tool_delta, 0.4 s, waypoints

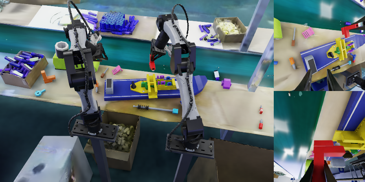R 83 854 1006, -36 93 -2, 11 2 -99, 18. L -165 780 914, 49 81 31, 87 -45 -19, 31. Camera 970, 0 74 67, 100 0 0

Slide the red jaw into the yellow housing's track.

R499495524499498506482 L500500500500500500501
